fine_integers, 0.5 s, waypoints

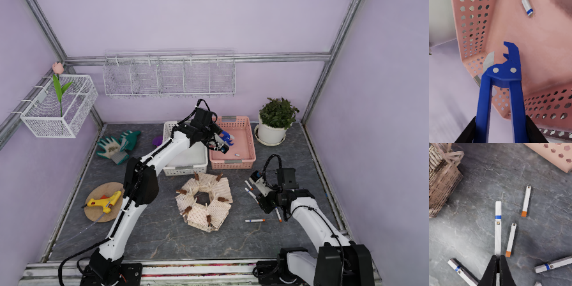R 247 -234 63, 40 38 -83, 64 -77 -4, 6. L 548 -77 129, 59 -47 -66, -31 62 -72, 48. Camera -136 -53 874, 64 -1 -77, -2 -100 0
24737,-23449,6303,-26385,-9413,-7737,593,54783,-7692,12891,-7457,23921,-9463,4769

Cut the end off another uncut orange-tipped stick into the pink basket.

35822,-23151,14831,-26256,-4344,-5802,0,54786,-7687,12895,-7457,23910,-9467,4648
